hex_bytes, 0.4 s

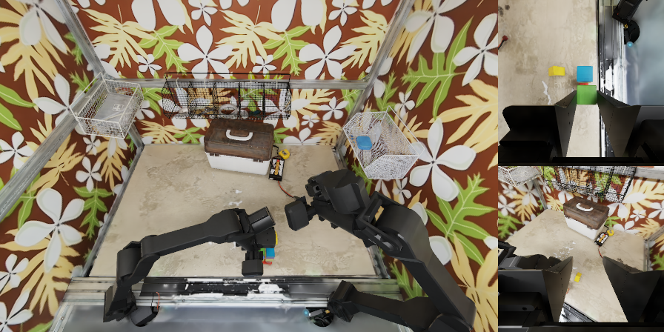R 151 493 293, -34 63 70, 90 1 43, 47. L 37 734 223, 38 92 0, -1 0 -100, 27. Camera 881, 0 78 63, 100 0 0

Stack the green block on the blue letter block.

8008008008008008007517BB7F889E800800800C2F
